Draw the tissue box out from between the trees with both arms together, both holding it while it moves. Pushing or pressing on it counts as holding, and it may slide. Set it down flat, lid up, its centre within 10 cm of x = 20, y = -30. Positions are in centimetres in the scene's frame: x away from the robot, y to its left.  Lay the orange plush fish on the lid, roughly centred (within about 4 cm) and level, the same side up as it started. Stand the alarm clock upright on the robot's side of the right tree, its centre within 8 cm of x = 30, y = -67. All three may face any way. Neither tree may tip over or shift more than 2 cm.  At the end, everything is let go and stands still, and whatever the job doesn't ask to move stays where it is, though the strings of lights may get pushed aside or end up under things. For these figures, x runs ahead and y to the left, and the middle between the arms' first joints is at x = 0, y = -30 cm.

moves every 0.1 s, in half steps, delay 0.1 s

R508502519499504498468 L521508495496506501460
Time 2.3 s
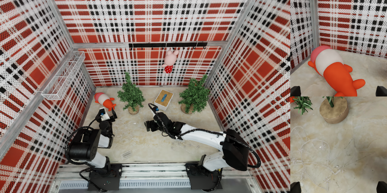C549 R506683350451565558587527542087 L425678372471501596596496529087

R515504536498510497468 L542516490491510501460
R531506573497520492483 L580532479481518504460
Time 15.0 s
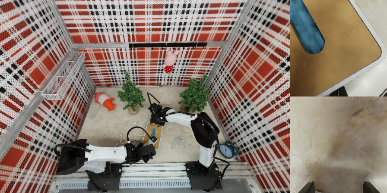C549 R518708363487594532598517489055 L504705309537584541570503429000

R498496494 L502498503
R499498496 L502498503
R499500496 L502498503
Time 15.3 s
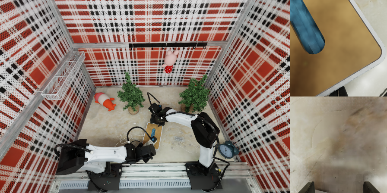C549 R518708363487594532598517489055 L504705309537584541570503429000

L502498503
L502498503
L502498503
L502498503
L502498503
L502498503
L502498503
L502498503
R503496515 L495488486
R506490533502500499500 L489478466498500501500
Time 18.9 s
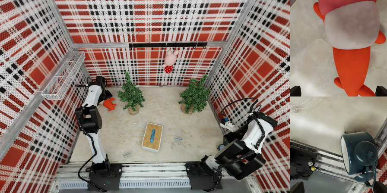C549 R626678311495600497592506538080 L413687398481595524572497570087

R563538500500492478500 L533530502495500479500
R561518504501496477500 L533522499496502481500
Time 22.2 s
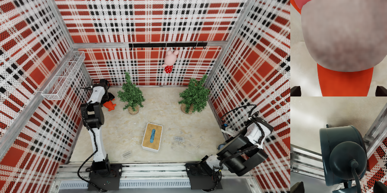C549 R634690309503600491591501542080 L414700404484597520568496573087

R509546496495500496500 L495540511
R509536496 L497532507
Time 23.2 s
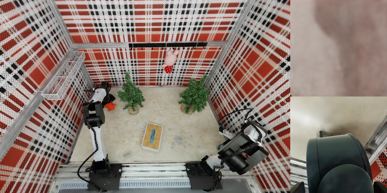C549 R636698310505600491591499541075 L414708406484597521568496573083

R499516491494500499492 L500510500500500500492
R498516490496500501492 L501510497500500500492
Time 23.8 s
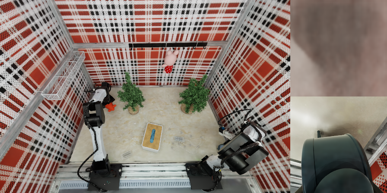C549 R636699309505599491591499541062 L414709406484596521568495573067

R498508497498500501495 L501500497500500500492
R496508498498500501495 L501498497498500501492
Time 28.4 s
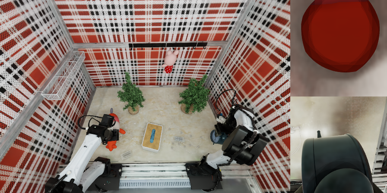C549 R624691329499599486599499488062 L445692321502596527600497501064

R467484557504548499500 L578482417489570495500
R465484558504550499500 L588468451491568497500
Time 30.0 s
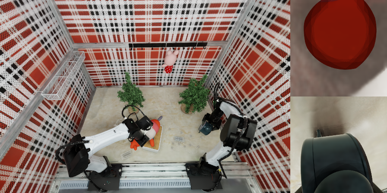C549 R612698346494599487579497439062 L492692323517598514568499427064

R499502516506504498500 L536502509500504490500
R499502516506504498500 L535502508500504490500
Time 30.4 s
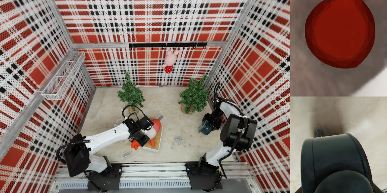C549 R612698346494599487579497438062 L494693323519597515568498427064

R498500511 L521500502498502494500
R498500511 L513498501
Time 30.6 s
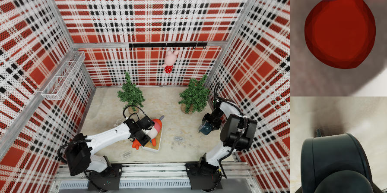C549 R612698346494599487578497438062 L496693324521597515567497426064

R499500513 L506498498
R499502513
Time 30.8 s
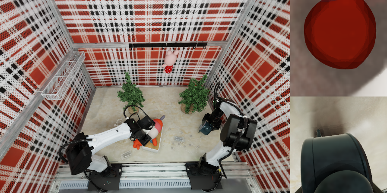C549 R612698346494599487578497438062 L496693324522597514567496426064

R499500513
R499500513
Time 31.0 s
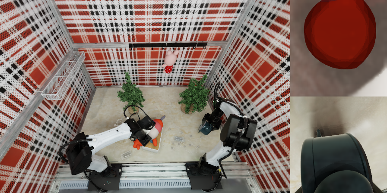C549 R612698346494599487578497438062 L497693324522597514567496426064

R498500511
R498500511
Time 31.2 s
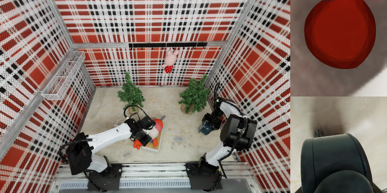C549 R612698346494599487578497437062 L497693324522597514567495426064

R498500511
R499500513
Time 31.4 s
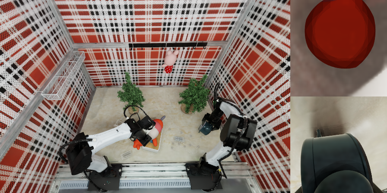C549 R612698346494599487578497437062 L497693324522597514567495426064

R501500512
R500500510
R500500510
R501500512504500499526 L498498501500500500524
R500500510504500499526 L498498501500500500524
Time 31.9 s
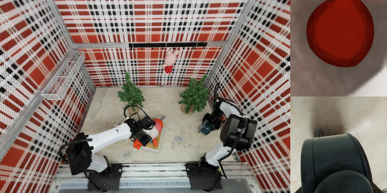C549 R612699347494599489578497437072 L497693324522597514567495426073

R499500506503500501515 L498500501500500500514
R497498495 L496502501
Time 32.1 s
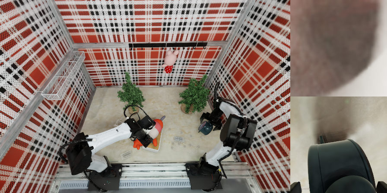C549 R612699349495599491578498437087 L497692324522597514567495426087

R497498492 L496502501
R496498491 L496502501
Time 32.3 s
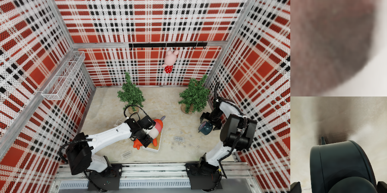C549 R612699349495599491578499437087 L497692324522597514567495426087

R497480492 L492484496
R499460496 L490468492
R504426502 L485438489
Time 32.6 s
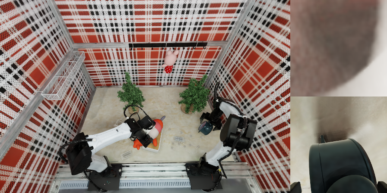C549 R612698348494599489578498437087 L496692323521597513567496426087

R507400510 L482416488
R506390505 L474406484
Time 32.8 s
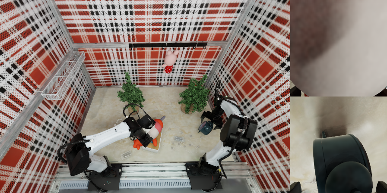C549 R613691351495600492578499437087 L496685323523596514567495426087

R502392496 L468410478
R501410487492500503500 L467430477496500505500
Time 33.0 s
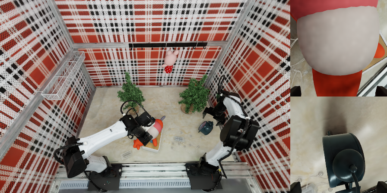C549 R613682353496600494578500437087 L495677323525596516567495426087

R499428484490500502500 L468446478496500508500
R496458481490500502500 L474472484496500508500
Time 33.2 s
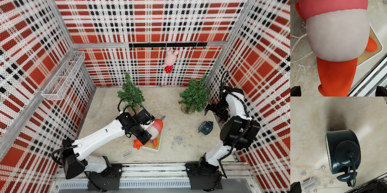C549 R614675353496600494578499437087 L494671321524596516567495426087

R497480482490500502500 L480488489496500505500
R500492486494500502500 L485498493
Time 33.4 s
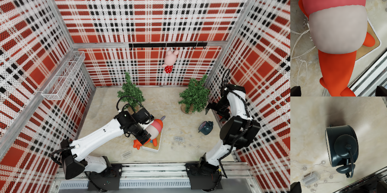C549 R613673352495599491578499437087 L493670321523596514567495426087

R502494492 L491500497
R503492498 L493498497
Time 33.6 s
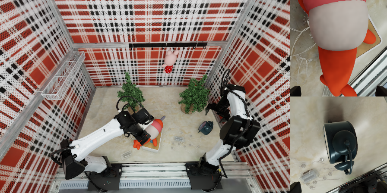C549 R613674351494599490578498437087 L492670320522597514567496425087

R503492498 L494498499
R504492499 L496498501
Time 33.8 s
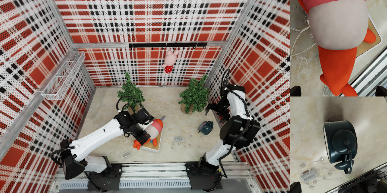C549 R613673351494599489578498437087 L492670320522596514566496425087

R503492501 L497500499
R500494500
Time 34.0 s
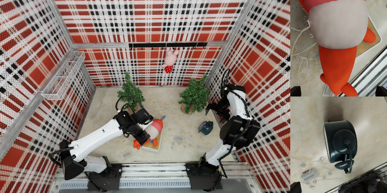C549 R613673351494599490578498437087 L492669320522596514566496425087

hold
hold
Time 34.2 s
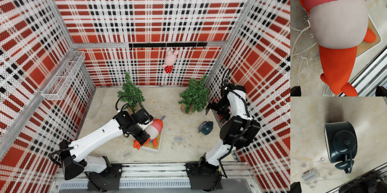C549 R613673352494599490578498437087 L492669320522596514566496425087

hold
hold
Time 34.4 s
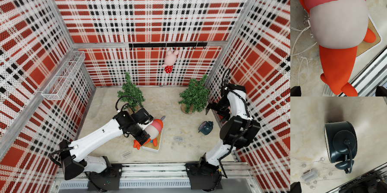C549 R613673352494599490578498437087 L492669320522596514566496425087

hold
hold
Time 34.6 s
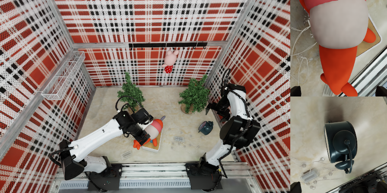C549 R613673352494599490578498437087 L492669320522596514566496425087

hold
hold
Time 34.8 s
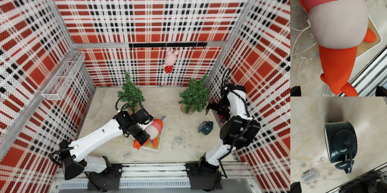C549 R613673352494599490578498437087 L492669320522596514566495425087

hold
hold
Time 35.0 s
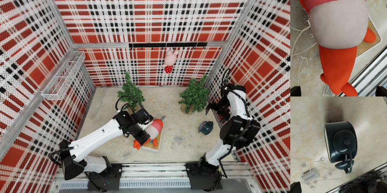C549 R613673352494599490578498437087 L492669320522596514566495425087

hold
hold
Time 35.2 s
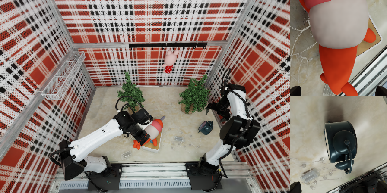C549 R613673352494599490578498437087 L492670320522596514566496425087

hold
hold
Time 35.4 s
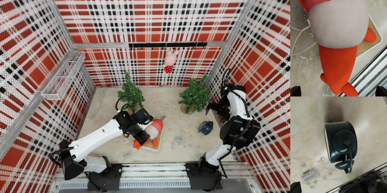C549 R613673352494599490578498437087 L492670320522596514566496425087

hold
hold
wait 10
done
